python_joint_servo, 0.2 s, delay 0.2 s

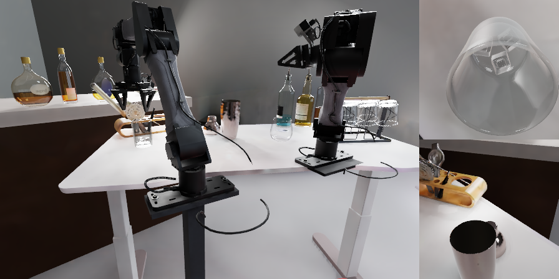R joints -55 42 57 -81 -76 -65, 192 -210 306, 84 49 -22, 50 -87 -2, 91. L joints 8 121 121 -89 0 52, 400 289 152, 0 2 -100, -70 -71 -2, 92. Camera -427 393 276, 86 -42 -30, -44 -90 0
right.servo_j([-0.955, 0.741, 0.999, -1.417, -1.324, -1.139])
right.gripper.move(0.091)
left.servo_j([0.135, 2.113, 2.109, -1.552, -0.007, 0.912])
left.gripper.move(0.092)

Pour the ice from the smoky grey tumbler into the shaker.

right.servo_j([-0.959, 0.742, 1.001, -1.420, -1.334, -1.152])
right.gripper.move(0.092)
left.servo_j([0.124, 2.116, 2.102, -1.545, 0.024, 0.936])
